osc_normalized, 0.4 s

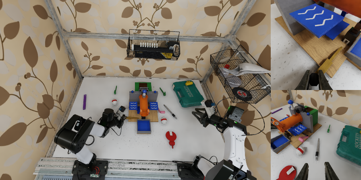R 272 -302 215, 70 59 -41, 65 -76 0, 30. L 318 131 38, 62 -58 -53, -68 -73 0, 18. Camera -128 51 879, 64 1 -77, 3 -100 1

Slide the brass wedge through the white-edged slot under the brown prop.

[0.000, 0.000, 0.000, 0.000, 0.000, 0.000, 0.38, 0.001, 0.000, 0.001, 0.001, 0.006, 0.003, 1.00]
